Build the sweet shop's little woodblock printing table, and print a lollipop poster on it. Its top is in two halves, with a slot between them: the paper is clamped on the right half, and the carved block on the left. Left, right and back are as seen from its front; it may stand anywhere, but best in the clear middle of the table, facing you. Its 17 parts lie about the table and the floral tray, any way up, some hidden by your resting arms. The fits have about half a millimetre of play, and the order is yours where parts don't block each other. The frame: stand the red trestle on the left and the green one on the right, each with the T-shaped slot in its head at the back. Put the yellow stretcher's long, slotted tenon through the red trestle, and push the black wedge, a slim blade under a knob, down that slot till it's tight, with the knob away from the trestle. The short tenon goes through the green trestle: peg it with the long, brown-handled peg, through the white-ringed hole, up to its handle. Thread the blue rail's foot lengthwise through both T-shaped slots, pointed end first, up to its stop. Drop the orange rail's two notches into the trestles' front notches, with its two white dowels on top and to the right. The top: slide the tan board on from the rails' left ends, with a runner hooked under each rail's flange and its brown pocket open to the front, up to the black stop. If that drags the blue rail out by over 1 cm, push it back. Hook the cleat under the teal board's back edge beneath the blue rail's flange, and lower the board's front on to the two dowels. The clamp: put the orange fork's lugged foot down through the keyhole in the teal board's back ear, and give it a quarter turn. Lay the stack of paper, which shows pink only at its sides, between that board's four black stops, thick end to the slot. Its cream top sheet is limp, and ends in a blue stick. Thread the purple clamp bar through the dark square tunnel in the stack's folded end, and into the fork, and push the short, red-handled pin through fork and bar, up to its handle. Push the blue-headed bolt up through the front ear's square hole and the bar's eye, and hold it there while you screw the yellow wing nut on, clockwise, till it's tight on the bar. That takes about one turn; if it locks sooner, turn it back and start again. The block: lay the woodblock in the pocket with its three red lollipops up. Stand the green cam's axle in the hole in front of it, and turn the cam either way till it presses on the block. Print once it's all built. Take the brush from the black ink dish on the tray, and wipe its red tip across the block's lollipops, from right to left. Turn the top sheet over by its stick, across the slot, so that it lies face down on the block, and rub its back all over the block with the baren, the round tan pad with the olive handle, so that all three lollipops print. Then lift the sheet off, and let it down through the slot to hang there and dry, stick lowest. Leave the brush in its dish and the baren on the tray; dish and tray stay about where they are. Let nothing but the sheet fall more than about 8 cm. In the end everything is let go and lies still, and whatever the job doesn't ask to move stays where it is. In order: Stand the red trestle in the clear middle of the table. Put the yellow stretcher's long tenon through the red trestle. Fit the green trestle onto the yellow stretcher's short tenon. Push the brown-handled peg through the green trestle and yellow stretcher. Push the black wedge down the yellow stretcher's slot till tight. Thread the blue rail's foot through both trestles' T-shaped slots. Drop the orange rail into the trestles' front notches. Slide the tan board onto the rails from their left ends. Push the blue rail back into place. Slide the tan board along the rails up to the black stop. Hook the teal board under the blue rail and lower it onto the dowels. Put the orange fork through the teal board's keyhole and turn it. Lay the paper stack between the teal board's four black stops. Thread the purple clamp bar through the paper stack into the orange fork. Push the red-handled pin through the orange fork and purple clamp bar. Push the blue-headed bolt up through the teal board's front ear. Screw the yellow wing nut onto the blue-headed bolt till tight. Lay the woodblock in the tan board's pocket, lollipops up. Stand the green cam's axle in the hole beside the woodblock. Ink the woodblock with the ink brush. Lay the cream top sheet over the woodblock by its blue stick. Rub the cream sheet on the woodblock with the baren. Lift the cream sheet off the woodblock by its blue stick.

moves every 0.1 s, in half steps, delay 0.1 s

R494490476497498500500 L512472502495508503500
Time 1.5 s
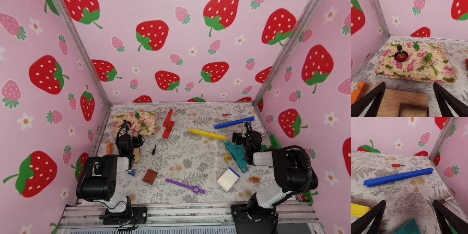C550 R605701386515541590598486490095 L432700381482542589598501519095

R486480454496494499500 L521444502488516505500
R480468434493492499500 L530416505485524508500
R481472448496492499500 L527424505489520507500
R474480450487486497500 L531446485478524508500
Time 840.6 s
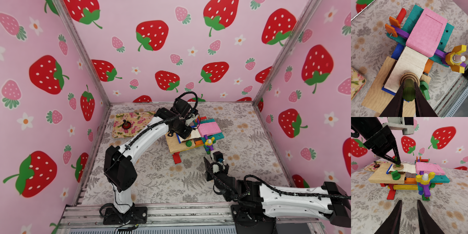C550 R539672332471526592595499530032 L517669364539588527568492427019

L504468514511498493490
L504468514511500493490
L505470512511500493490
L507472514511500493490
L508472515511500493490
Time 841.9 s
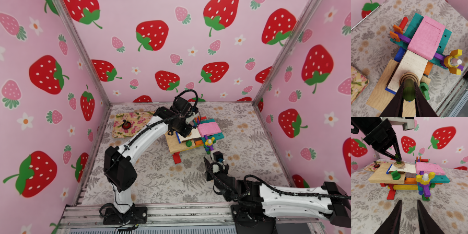C550 R539672332471526592595499530032 L517667365540586530568494427019

L500494497
L500494497
hold
hold
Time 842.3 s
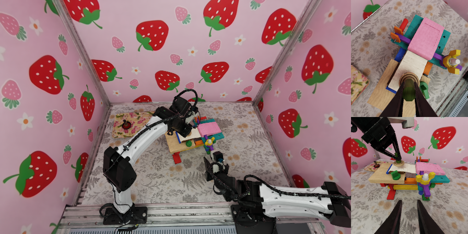C550 R539672332471526592595499530032 L517666365541586531568494427019

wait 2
L506506508502496501490
L513510519505494504490
L514516527506490505490
L517524533508488506490
L516542524502492507490
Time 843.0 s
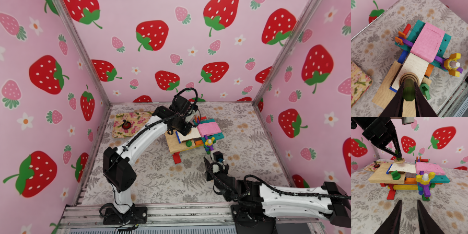C550 R539672332471526592595499530032 L517663368540584537571498429019

L514554514498494506490
L506558508492496506490
L503564500489498509490
L500562494487498510490
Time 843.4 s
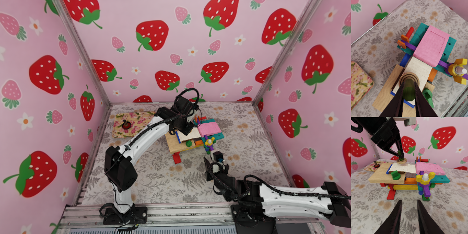C550 R539672332471526592595499530032 L518665370538584539572500430019

L500566494485498511490
L500562494487498510490
L501558496487498510490
L492556494487498510490
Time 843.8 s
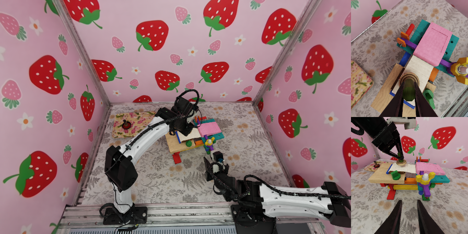C550 R539672332471526592595499530032 L518667369537585538572500431019

L485554496488496511490
L480552493488496511490
L476548491489498509490
L475540489491498508490
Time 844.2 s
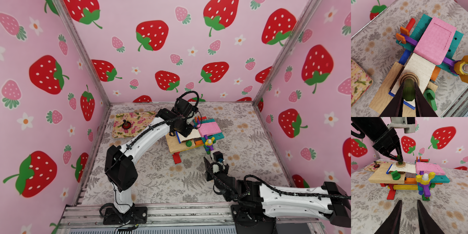C550 R539672332471526592595499530032 L517670369536586537572500431019

L471534488492498506490
L463534488489498507490
L460534485488498508490
L459536484488500508490
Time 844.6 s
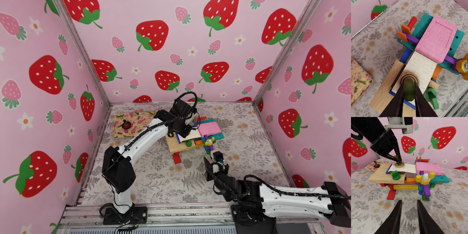C550 R539672332471526592595499530032 L514669369536585538573500431019

L461536481488500508490
L463536479488500508490
L464534480488500508490
L466534482488502508490
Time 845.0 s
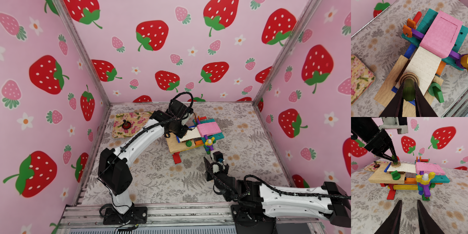C550 R539672332471526592595499530032 L510669368535585538573500432019

L466534482488502508490
L473534482489502507490
L479534482489500507490
L489532485489502507490
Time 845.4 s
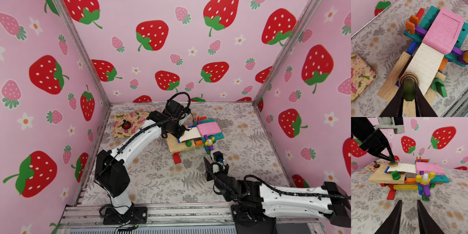C550 R539672332471526592595499530032 L508669367535585538573500432019

L498530487491502505490
L502528488491502505490
L506524492492502504490
L509520495493502502490
L508520496493502502490
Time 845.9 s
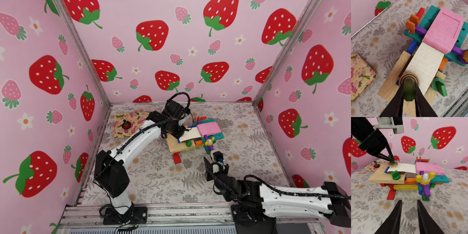C550 R539672332471526592595499530032 L508669367535585538573500432019

L505520497493502502490
L505520497493502502490
L505522497493502502490
L505522497493502502490
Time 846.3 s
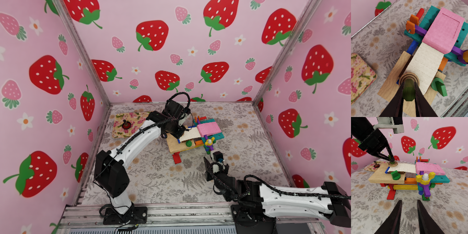C550 R539672332471526592595499530032 L508669367535585538573500432019

L505522497493502502490
L505522497493502502490
L505520497493502502490
L505518497
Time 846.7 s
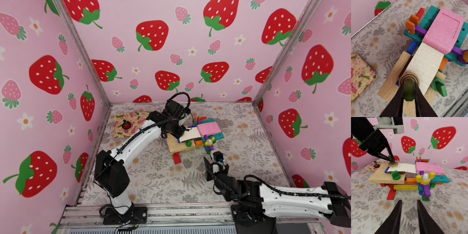C550 R539672332471526592595499530032 L508669367536585538573500432019

L504518495
L500518494
L500516494
L498516496
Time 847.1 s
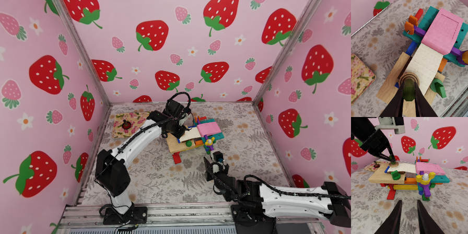C550 R539672332471526592595499530032 L509670367536585537573499431019

L497516495
L497514495
L497514495
L497514495
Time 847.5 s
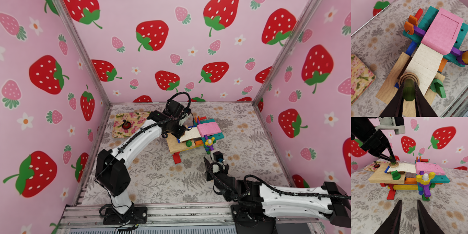C550 R539672332471526592595499530032 L509670367537585537572499431019

L497514495
L497514495
L497514495
L497514495
L497514495
L497514495
L497514495
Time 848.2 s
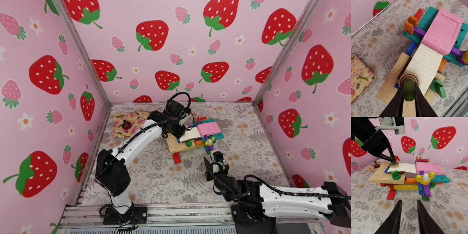C550 R539672332471526592595499530032 L509670367537585537572499431019

L497514495
L497514495
L497514495
L497514495
L495514493
L495514493
L495514493
L494514495
L494514495
L495512493
L495514493
L494514495
L494514495
L494514495
L495512493
L495512493
L494514495
L494514495
L494512495
L494512495
L494512495
L494512495
L494512495
L494512495
L494512495
L494514495
L494514495
L494512495
L494512495
L494514495
L495500496497498503490
L497488497
L498478499
L500466500502498501490
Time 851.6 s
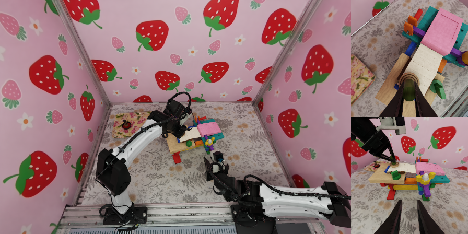C550 R539672332471526592595499530032 L510670368536586536572499431019

L498466499
L498466499
L514462496505498497490
L529456493504498495490
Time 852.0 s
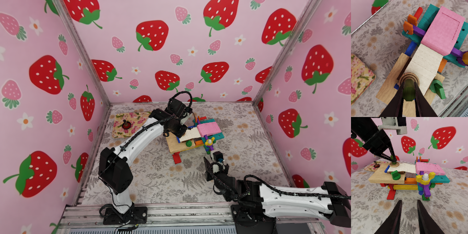C550 R539672332471526592595499530032 L510670368534587535572500431019

L544458488505498494490
L550460487506496492490
L543472489506496492490
L540484492506494492490
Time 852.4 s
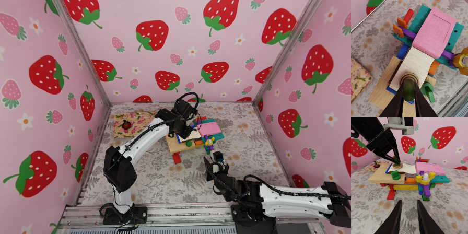C550 R539672332471526592595499530032 L517670365534588534571500430019

L525492498506494492490
L517500501506496492490
L507506501504496495490
L503512497500498497490
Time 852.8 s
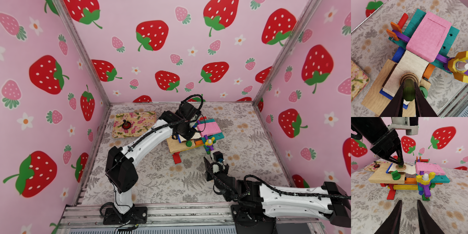C550 R539672332471526592595499530032 L520670364534587536572501431019

L500518494497498500490
L498524493493498502490
L498524493493498502490
L498524493493498502490
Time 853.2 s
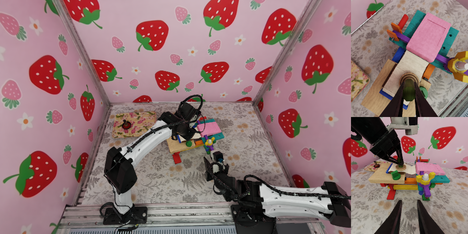C550 R539672332471526592595499530032 L520670364535586537572501431019

L488526493493496505490
L479526490492496506490
L472526490492496506490
L466526487491496505490
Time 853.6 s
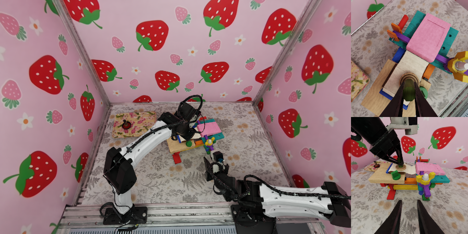C550 R539672332471526592595499530032 L519670364535586538572501431019

L462526486491496505490
L459526481489496507490
L451526477487496510490
L444528476485496511490
